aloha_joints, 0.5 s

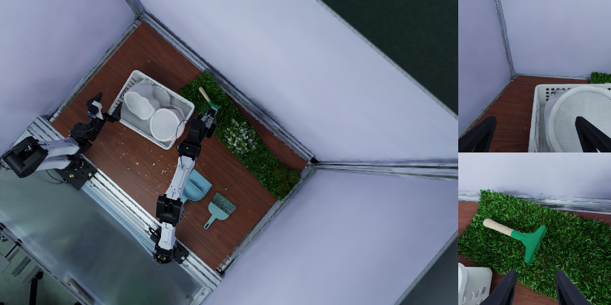R joints 25 138 114 -19 7 16, 587 -50 93, 71 19 -67, 16 -98 -11, 46. L joints -6 84 10 72 -19 3, 350 328 152, 97 24 -4, 24 -97 -6, 93. Camera 482 -261 1391, 3 3 -100, 66 -75 0
[-0.097, 1.466, 0.167, 1.249, -0.330, 0.056, 1.00, 0.442, 2.400, 1.991, -0.329, 0.124, 0.274, 0.50]

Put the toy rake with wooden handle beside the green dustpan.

[-0.097, 1.466, 0.167, 1.249, -0.330, 0.056, 1.00, 0.450, 2.411, 2.002, -0.321, 0.143, 0.286, 0.50]
